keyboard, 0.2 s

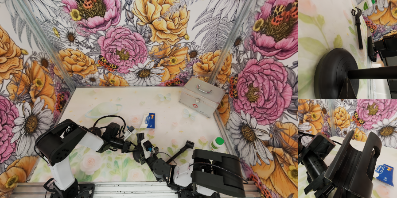R -40 653 263, -55 7 83, 84 0 55, 24. L -67 764 269, 91 38 -15, 25 -80 -54, 0. Camera 797, 0 76 65, 100 0 0

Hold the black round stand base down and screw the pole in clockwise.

R> d1 r2 s3 e8 x11 L> f1 w1
